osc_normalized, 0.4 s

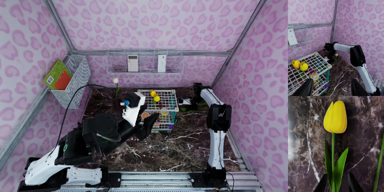R 479 -278 39, 5 28 -96, 100 -9 2, 29. L 151 42 519, 67 -72 -15, -71 -69 12, 55. Camera -81 59 886, 63 1 -77, 0 -100 -1

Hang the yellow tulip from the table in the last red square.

[-0.015, 0.011, -0.054, -0.003, 0.002, -0.001, 0.36, 0.000, 0.000, 0.000, 0.000, 0.000, 0.000, -0.20]
